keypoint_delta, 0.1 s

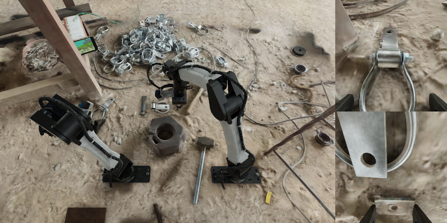R 49 781 524, 2 100 0, 0 0 100, 44. L -360 790 449, 44 54 72, 86 -1 -51, 92. Camera 816, -1 86 52, 100 1 0

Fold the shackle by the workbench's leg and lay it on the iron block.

R500500500500500544500500456 L500500500504500498496500503
